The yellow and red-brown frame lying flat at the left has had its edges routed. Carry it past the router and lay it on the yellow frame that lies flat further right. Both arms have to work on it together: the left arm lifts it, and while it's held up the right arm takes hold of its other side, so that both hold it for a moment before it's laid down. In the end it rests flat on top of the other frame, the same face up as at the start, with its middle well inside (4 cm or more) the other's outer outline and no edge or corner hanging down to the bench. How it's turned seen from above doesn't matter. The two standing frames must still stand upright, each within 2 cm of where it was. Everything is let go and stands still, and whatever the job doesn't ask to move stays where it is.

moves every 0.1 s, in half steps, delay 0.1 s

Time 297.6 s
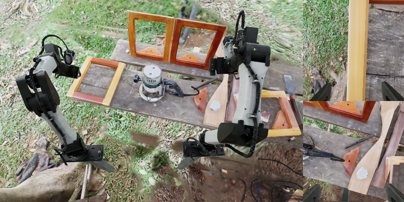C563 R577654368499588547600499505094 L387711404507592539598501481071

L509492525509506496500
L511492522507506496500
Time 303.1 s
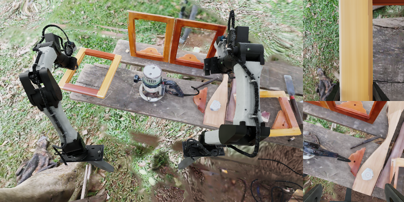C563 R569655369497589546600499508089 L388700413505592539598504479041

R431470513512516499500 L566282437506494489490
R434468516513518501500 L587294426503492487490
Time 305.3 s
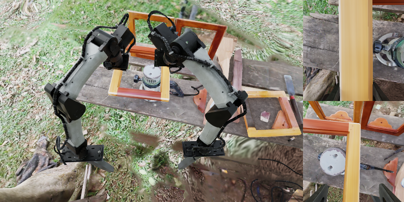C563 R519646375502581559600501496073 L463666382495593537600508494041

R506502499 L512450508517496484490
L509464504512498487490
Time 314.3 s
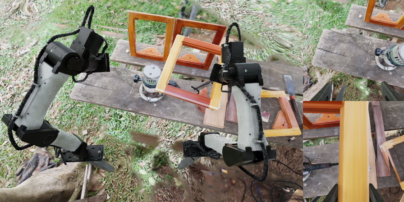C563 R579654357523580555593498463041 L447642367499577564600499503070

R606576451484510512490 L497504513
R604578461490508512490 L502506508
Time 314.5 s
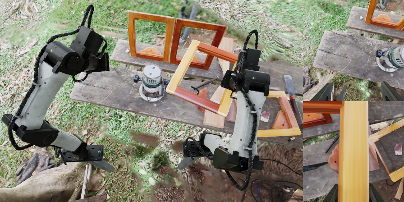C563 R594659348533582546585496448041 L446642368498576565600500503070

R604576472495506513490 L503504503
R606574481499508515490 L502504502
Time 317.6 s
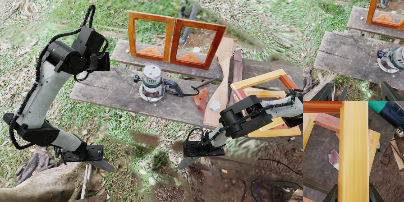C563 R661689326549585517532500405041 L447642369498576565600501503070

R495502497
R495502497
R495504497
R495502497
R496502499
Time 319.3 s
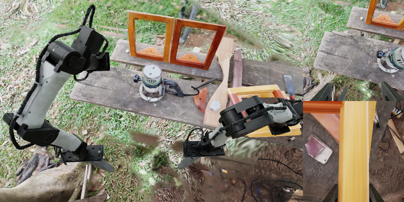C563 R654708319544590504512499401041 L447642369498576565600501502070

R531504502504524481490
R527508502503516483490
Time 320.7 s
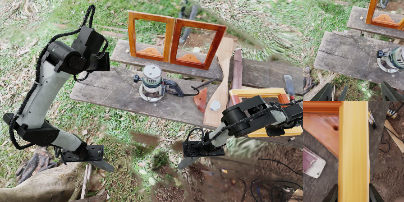C563 R657715319550587502503500400041 L447642369498576565600501502070

R510498500499504494490
R508498500499504494490
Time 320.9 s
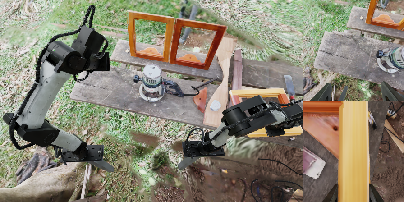C563 R657715319550586502503500400041 L447642369498576565600501502070

R508496500
R508496500
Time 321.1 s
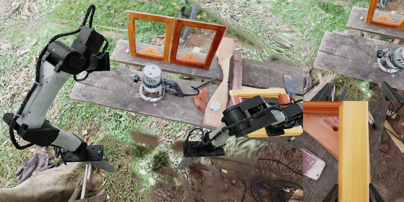C563 R657715319551586501503500400041 L447642369498576565600501502070

R506496499
R506496499
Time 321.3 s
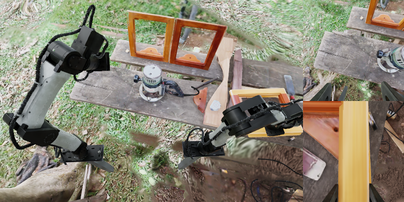C563 R658715319551586501502500400041 L447642369498576565600501502070

R504498499
R504498499
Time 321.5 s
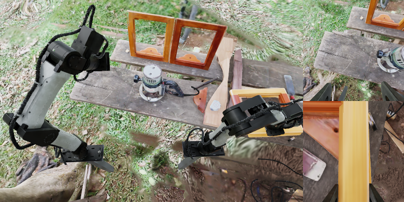C563 R658715319552586501502500400041 L447642369498576565600501502070

hold
hold
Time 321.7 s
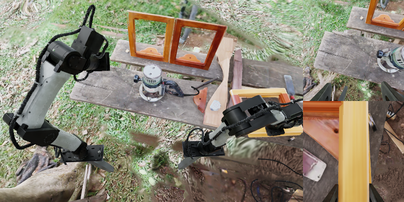C563 R658715319552585501502500400041 L447642369498576565600501502070

hold
R502500498500500500530
R502498498500500500530
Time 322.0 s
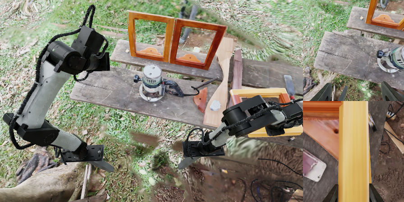C563 R658715320553585501502500400043 L447642369498576565600501502070

R500500498498500502526
R482512492494498511500
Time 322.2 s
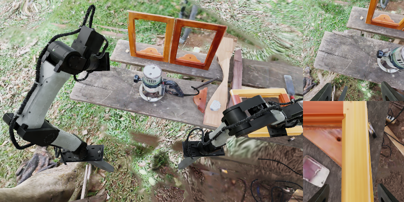C563 R661713320557582503500503400070 L447642369498576565600501502070

R476516491493496514500
R476516491493496514500
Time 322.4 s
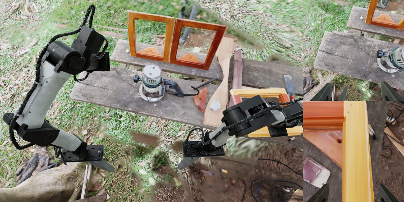C563 R661713320557582503500503400070 L447642369498576565600501502070

R476516491493496514500
R470498492495496513500
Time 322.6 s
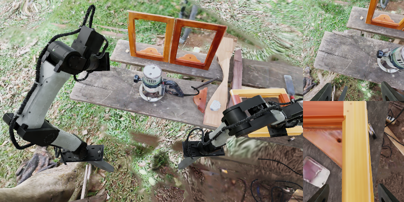C563 R660713320556583502501502400070 L447642369498576565600501502070

R464478493496498509500
R456440495497498507500
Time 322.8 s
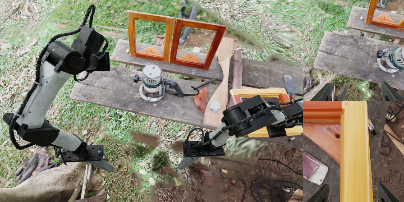C563 R658714320553585501501501400070 L447642369498576565600501502070

R450406496
R453382500
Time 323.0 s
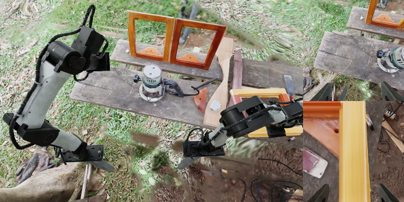C563 R656708319553585502501501400070 L447642369498576565600501502070

R449384499
R447408493497502507500
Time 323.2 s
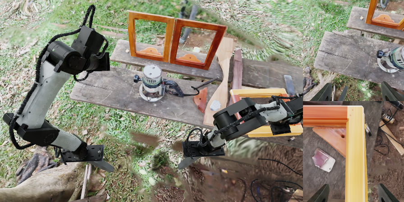C563 R655699320555583503503502400070 L447642369498576565600501502070

R446426487494504509500
R452448486494504511500
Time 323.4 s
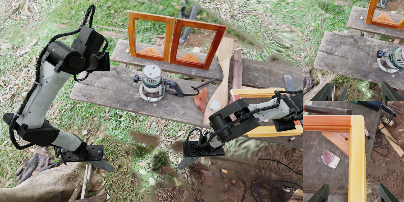C563 R652689321556583504503502400070 L447642369498576565600501502070

R461458488496504509500
R469476488495504507500
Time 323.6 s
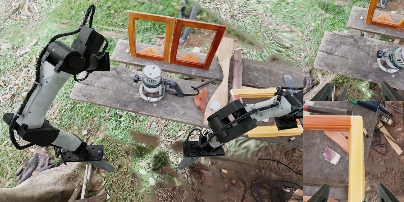C563 R651686321554584503503502400070 L447642369498576565600501502070

R476488491497504505500
R480492492
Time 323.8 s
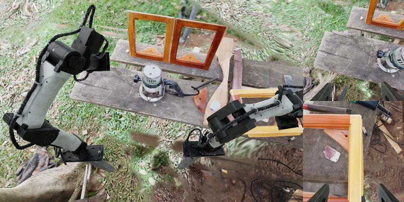C563 R650684320553585503503501400070 L447642369498576565600501502070

R484492493
R489490494
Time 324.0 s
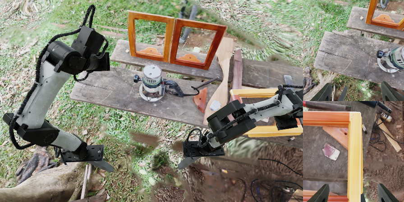C563 R649685320551586502503501400070 L447642369498576565600501502070

R491488494
R493490495
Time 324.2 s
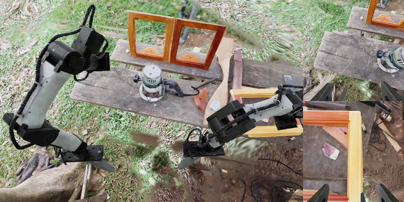C563 R648684320552586502502500400070 L447642369498576565600501502070

R495494497
hold
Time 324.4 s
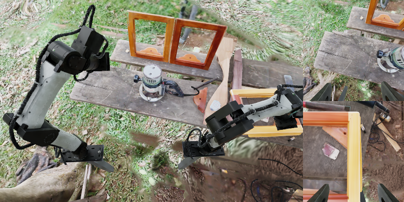C563 R648683319552585501502500400070 L447642369498576565600501502070

hold
hold
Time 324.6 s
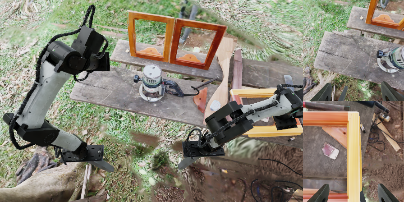C563 R647683319552585501501500400070 L447642369498576565600501502070

hold
hold
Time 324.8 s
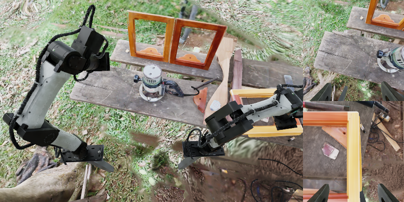C563 R647683319552585501501500400070 L447642369498576565600501502070

hold
hold
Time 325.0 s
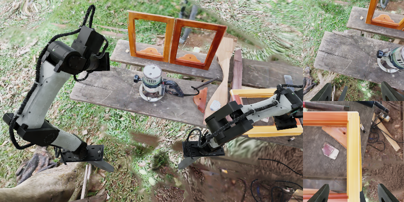C563 R647683319552585501501500400070 L447642369498576565600501502070

hold
hold
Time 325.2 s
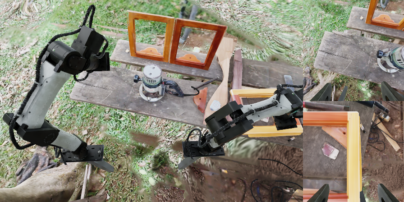C563 R647683319552585501501500400070 L447642369498576565600501502070

hold
hold
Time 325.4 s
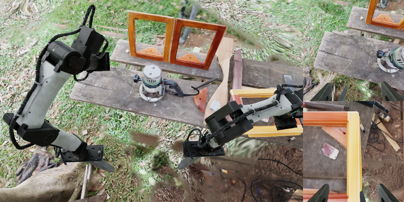C563 R647683319552585501501500400070 L447642369498576565600501502070

hold
hold
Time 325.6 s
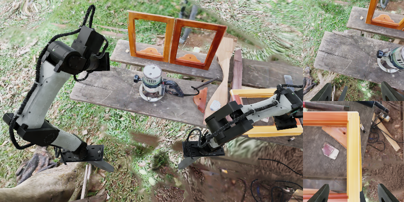C563 R647683319552585501501500400070 L447642369498576565600501502070

hold
hold
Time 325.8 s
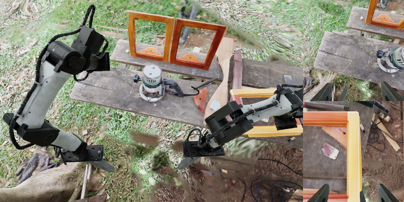C563 R647683319552585501501500400070 L447642369498576565600501502070

done
